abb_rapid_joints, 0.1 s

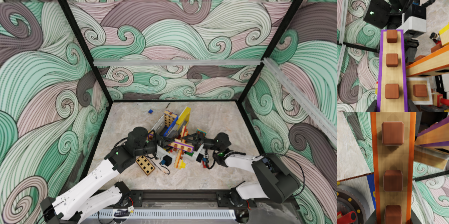R joints 27 82 25 64 -55 -71, 237 -27 224, 12 99 7, 22 -10 97, 31. L joints -42 52 50 -22 25 78, 185 44 288, 34 -87 -37, -48 18 -86, 31. Camera -116 52 876, 65 1 -76, 0 -100 -1
T_ROB_R: MoveAbsJ [26.9,82.5,25.3,64.3,-55.4,-70.8], vmax, fine, tool0;
T_ROB_R: g_MoveTo 31.0;
T_ROB_L: MoveAbsJ [-42.1,51.7,50.5,-22.5,24.7,78.1], vmax, fine, tool0;
T_ROB_L: g_MoveTo 31.2;

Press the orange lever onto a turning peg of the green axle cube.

T_ROB_R: MoveAbsJ [26.9,82.6,25.1,63.6,-55.1,-71.2], vmax, fine, tool0;
T_ROB_R: g_MoveTo 0.0;
T_ROB_L: MoveAbsJ [-42.4,52.3,51.0,-23.4,24.0,78.1], vmax, fine, tool0;
T_ROB_L: g_MoveTo 0.0;
